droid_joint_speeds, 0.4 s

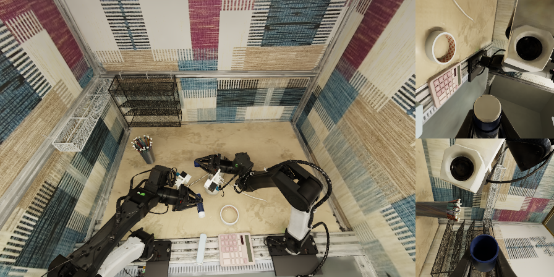R joints 39 108 46 72 -42 -91, 294 78 230, 15 98 14, -15 -11 98, 24. L joints -26 53 35 -31 59 -52, 133 81 197, -7 -92 -39, 10 -40 91, 24. Camera -116 47 879, 64 -2 -77, -4 -100 -1

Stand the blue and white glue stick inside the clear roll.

[-0.09, -0.24, -0.30, -0.10, -0.15, 0.08, 0.86, 0.31, 0.02, 0.18, -0.57, 0.17, 0.65, 0.86]
